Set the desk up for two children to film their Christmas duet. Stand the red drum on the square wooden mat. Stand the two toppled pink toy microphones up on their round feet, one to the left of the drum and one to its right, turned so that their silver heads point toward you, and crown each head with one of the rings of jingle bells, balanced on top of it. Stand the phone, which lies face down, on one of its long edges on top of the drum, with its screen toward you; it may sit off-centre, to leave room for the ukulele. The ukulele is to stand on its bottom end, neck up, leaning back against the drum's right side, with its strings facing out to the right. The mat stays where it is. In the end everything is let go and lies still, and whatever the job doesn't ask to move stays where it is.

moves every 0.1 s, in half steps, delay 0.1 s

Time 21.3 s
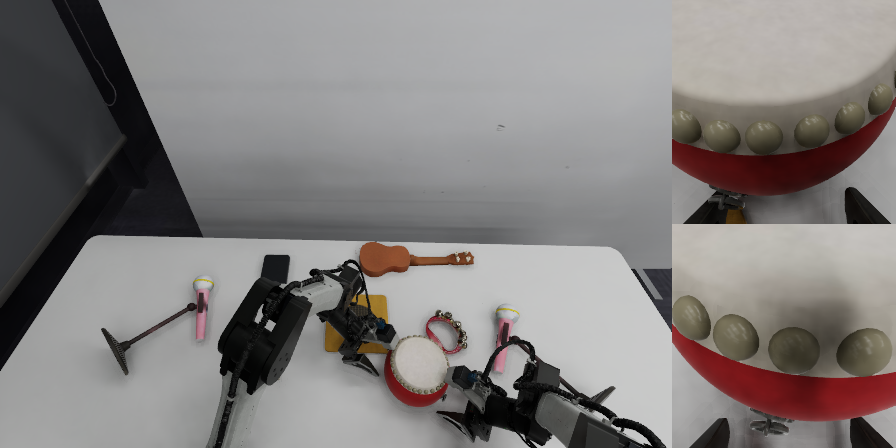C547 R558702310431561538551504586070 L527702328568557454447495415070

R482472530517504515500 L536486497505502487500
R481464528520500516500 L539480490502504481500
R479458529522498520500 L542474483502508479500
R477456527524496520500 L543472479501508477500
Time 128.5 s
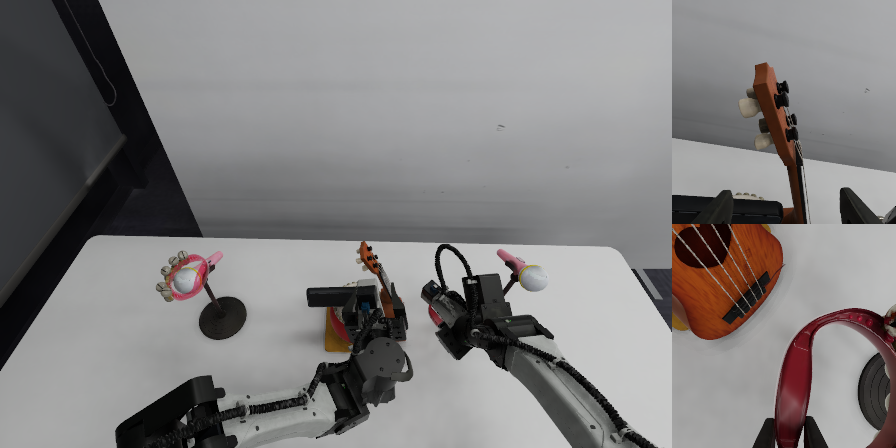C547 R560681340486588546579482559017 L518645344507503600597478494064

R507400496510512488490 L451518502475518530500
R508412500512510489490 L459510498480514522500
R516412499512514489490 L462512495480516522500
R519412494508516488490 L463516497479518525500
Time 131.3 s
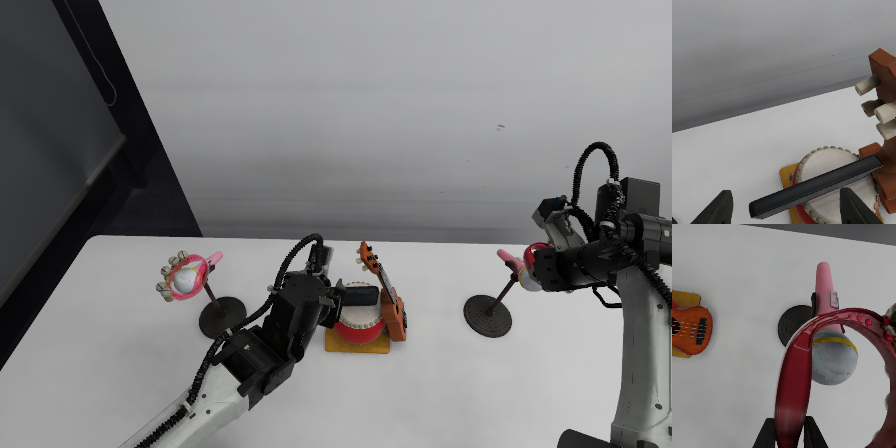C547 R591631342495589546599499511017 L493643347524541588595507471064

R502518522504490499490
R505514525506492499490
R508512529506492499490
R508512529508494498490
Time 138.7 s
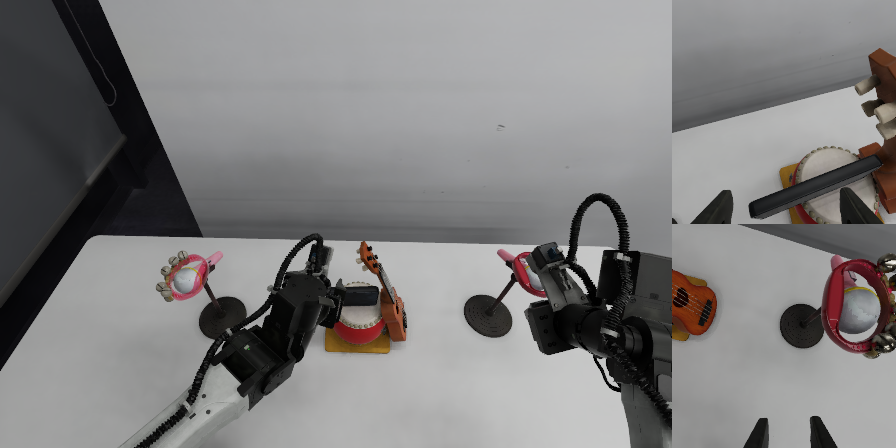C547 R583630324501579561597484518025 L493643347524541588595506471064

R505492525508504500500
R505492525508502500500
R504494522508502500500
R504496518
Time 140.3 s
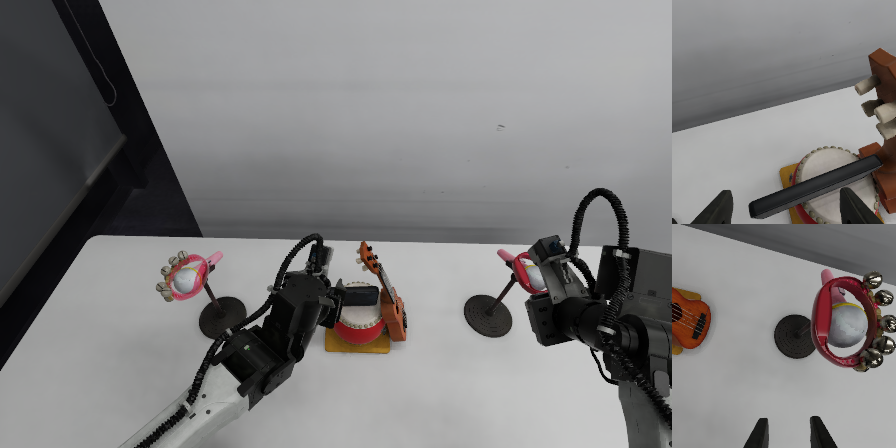C547 R584629327503576565597483516025 L493643347524541588595506471064

hold
hold
hold
hold
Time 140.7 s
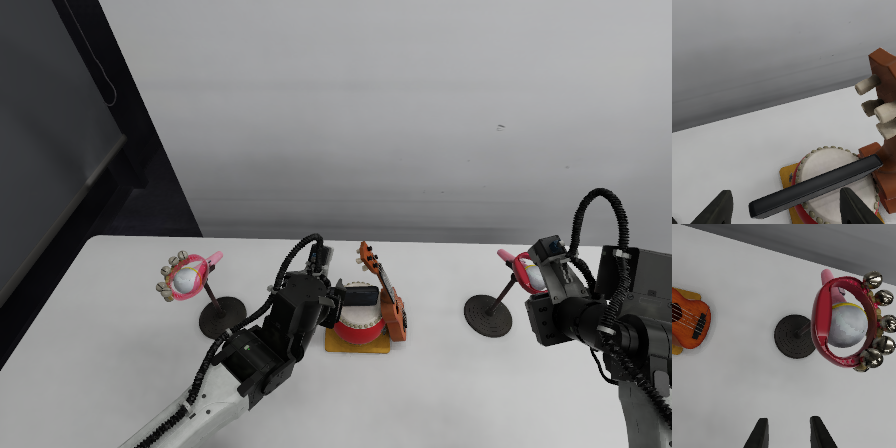C547 R584629327503576565597483516025 L493643347524541588595507471064

done
